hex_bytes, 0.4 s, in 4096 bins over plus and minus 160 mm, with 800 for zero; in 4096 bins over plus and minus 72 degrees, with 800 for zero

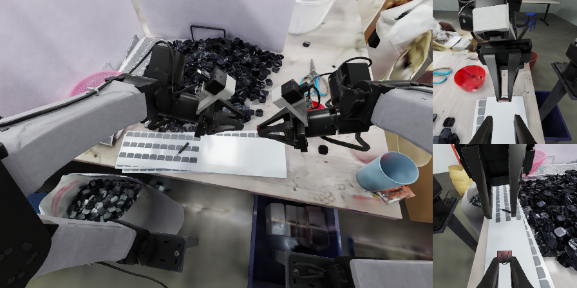R 80 394 225, -92 38 11, 17 12 98, 15. L 20 362 234, 94 31 -13, -13 -2 -99, 26. Camera 553, -7 90 44, 100 8 0

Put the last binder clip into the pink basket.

7FB8038A17FC7FC80BDE6800800800800800800B89
